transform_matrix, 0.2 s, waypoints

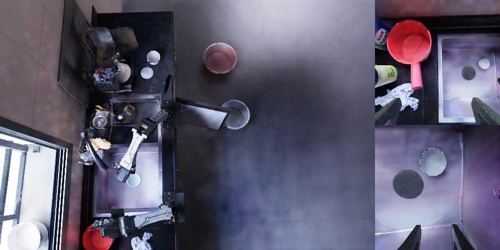R 251 34 212, 18 -10 -98, -6 -99 9, 39. L 275 352 499, 47 0 -88, -1 -100 -1, 92. Camera -120 193 1983, -1 -23 -97, -100 3 0
right matrix: 0.981 -0.061 0.184 0.251 -0.043 -0.994 -0.100 0.034 0.189 0.091 -0.978 0.212; gripper: 0.039
left matrix: 0.881 -0.014 0.473 0.275 -0.016 -1.000 0.000 0.352 0.473 -0.007 -0.881 0.499; gripper: 0.092

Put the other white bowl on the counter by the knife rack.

right matrix: 0.937 0.109 0.332 0.297 0.182 -0.963 -0.198 0.073 0.298 0.246 -0.922 0.116; gripper: 0.038
left matrix: 0.881 -0.014 0.474 0.275 -0.016 -1.000 0.000 0.352 0.473 -0.007 -0.881 0.499
